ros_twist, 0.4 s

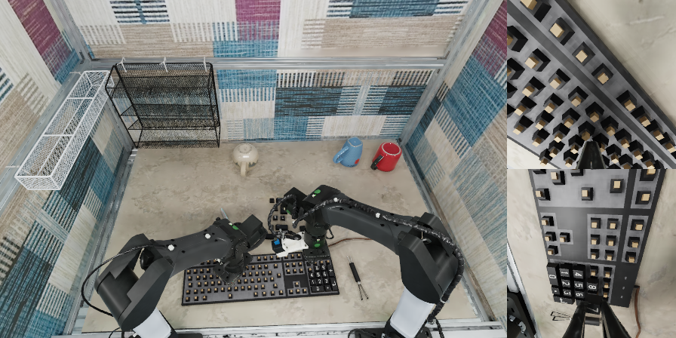R 207 -104 82, -17 -1 -98, 98 4 -17, 15. L 182 120 29, -3 1 -100, 74 -68 -3, 0. Camera -117 55 899, 63 0 -78, -2 -100 -2

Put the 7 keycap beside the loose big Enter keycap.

right_twist: {linear: {x: 0.227, y: 0.025, z: -0.008}, angular: {x: 0.00, y: -0.16, z: -0.11}}
right_gripper: {position: 0.000}
left_twist: {linear: {x: 0.000, y: 0.000, z: 0.000}, angular: {x: 0.00, y: 0.00, z: 0.00}}
left_gripper: {position: 0.000}
